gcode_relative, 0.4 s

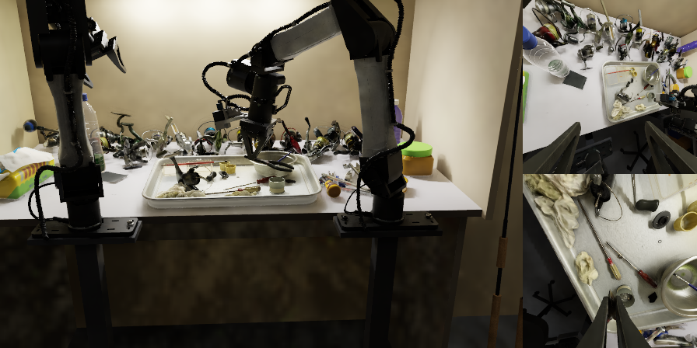R 216 -36 104, 0 19 -98, 94 -32 -6, 11. L 258 305 291, 42 -39 -82, -9 -92 39, 86. Camera -938 -5 470, 94 -4 -34, -5 -100 0

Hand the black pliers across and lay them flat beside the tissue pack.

T1 G91 G1 X19.4 Y23.3 Z43.3 A12.8 B10.0 C-3.0 S0.0
T2 G91 G1 X-8.6 Y-33.4 Z-2.3 A-13.3 B-2.7 C-4.9 S85.0
